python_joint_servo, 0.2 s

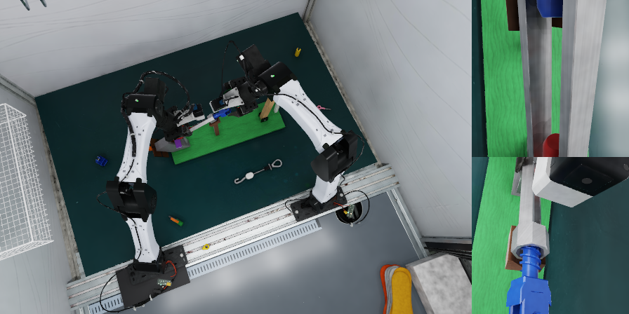R joints 17 106 106 -65 -30 -77, 384 -95 228, 20 59 -79, 95 10 31, 61. L joints -24 130 126 -84 27 67, 379 54 140, -14 -43 -89, -99 6 13, 29. Camera 9 12 1093, 23 -8 -97, -34 -94 0
right.servo_j([0.298, 1.853, 1.849, -1.140, -0.528, -1.351])
right.gripper.move(0.061)
left.servo_j([-0.419, 2.266, 2.203, -1.463, 0.469, 1.173])
left.gripper.move(0.029)

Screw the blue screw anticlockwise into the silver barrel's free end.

right.servo_j([0.296, 1.963, 1.945, -1.291, -0.563, -1.260])
right.gripper.move(0.062)
left.servo_j([-0.423, 2.276, 2.212, -1.461, 0.454, 1.176])
left.gripper.move(0.000)
